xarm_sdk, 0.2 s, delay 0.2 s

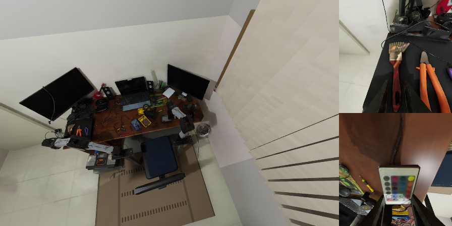R 268 -231 80, 20 13 -97, -98 7 -19, 52. L 271 823 95, 78 15 -60, 17 -98 -2, 32. Camera -348 -103 1239, 50 -10 -86, -21 -98 -1
right.set_servo_cartesian([268.4, -230.8, 79.5, -169.0, 8.1, -92.7])
right.set_gripper_position(476)
left.set_servo_cartesian([271.3, 822.6, 94.8, -177.7, -52.8, 8.0])
left.set_gripper_position(293)

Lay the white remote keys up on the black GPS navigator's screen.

right.set_servo_cartesian([290.0, -194.2, 90.1, -170.1, 8.9, -94.4])
right.set_gripper_position(100)
left.set_servo_cartesian([272.4, 823.3, 128.1, -172.1, -53.9, 3.5])
left.set_gripper_position(303)
